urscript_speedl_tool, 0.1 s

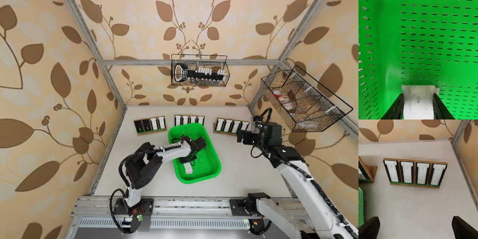R 370 564 362, 7 63 78, 100 -1 -9, 94. L 34 764 298, -8 98 18, 96 2 29, 38. Camera 792, -1 77 63, 100 1 0

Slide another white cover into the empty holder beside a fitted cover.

speedl(in_tool([0.000, 0.000, 0.000, 0.00, 0.00, 0.00]), a=5) # right
rq_move(0) # right
speedl(in_tool([0.060, -0.011, -0.213, -0.01, 0.11, 0.00]), a=5) # left
rq_move(165) # left
